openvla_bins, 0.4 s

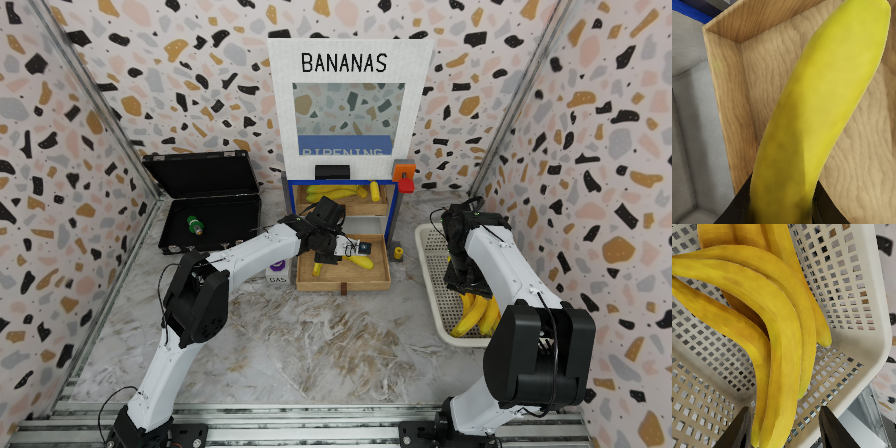R 328 162 717, 43 63 64, 78 10 -62, 50. L 11 74 879, 38 24 89, -14 97 -20, 33. Camera 795, 1 -64 -77

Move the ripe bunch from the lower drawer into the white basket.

123 121 121 128 129 128 134 128 128 128 128 128 128 0
